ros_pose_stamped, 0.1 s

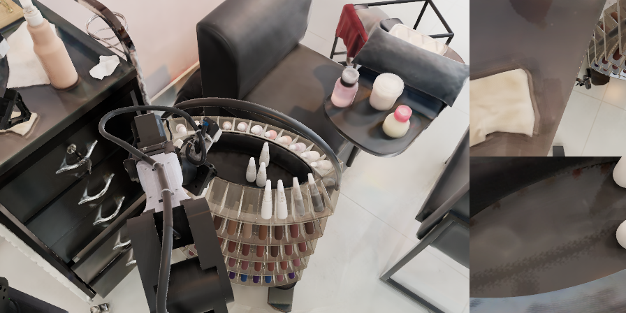R 409 -29 764, 59 -27 -76, -30 -95 10, 27. L 278 280 996, 45 1 -89, 2 -100 0, 92. Camera 6 -242 1522, 51 19 -84, 35 -94 0
right_pose: {position: {x: 0.4089, y: -0.0293, z: 0.7645}, orientation: {x: 0.929, y: -0.127, z: 0.331, w: 0.100}}
right_gripper: {position: 0.0275}
left_pose: {position: {x: 0.2778, y: 0.2805, z: 0.9964}, orientation: {x: -0.972, y: -0.010, z: -0.233, w: 0.004}}
left_gripper: {position: 0.0918}

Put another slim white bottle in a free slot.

right_pose: {position: {x: 0.4089, y: -0.0293, z: 0.7644}, orientation: {x: 0.929, y: -0.127, z: 0.331, w: 0.100}}
right_gripper: {position: 0.0310}
left_pose: {position: {x: 0.2778, y: 0.2806, z: 0.9966}, orientation: {x: -0.972, y: -0.010, z: -0.233, w: 0.004}}
